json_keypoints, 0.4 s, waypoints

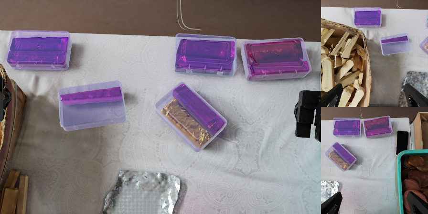R 276 -282 325, 49 -2 -87, -3 -100 1, 95. L 280 281 318, 46 1 -89, 2 -100 0, 95. Camera 61 -27 816, 40 2 -92, 5 -100 0
{"right": {"points": [217.8, -278.9, 429.7, 278.2, -224.5, 324.5, 274.7, -339.0, 325.6]}, "left": {"points": [224.6, 279.2, 424.6, 280.9, 223.6, 317.7, 278.2, 338.2, 318.1]}}

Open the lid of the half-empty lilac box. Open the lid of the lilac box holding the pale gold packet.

{"right": {"points": [243.0, -263.7, 403.0, 288.7, -203.1, 293.8, 297.9, -317.4, 294.4]}, "left": {"points": [230.5, 266.4, 401.3, 281.2, 214.6, 289.8, 291.3, 328.2, 300.5]}}
